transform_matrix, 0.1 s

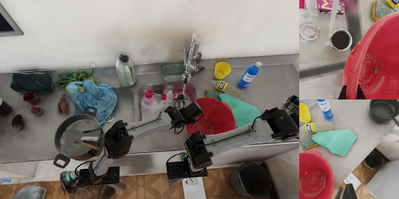R 110 -530 348, 47 -46 -76, -70 -71 0, 0. L 245 -253 146, 44 -37 -82, -12 -92 36, 13. Camera -129 -40 988, 51 -2 -86, -7 -100 -2
right matrix: 0.537 -0.703 0.468 0.110 -0.533 -0.712 -0.457 -0.530 0.654 -0.004 -0.756 0.348; gripper: 0.000
left matrix: 0.891 -0.115 0.439 0.245 0.065 -0.925 -0.375 -0.253 0.449 0.363 -0.817 0.146; gripper: 0.013

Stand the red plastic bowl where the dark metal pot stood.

right matrix: 0.538 -0.702 0.466 0.110 -0.532 -0.712 -0.458 -0.530 0.654 -0.002 -0.757 0.348
left matrix: 0.881 -0.124 0.456 0.244 0.095 -0.899 -0.428 -0.253 0.463 0.420 -0.780 0.174; gripper: 0.000
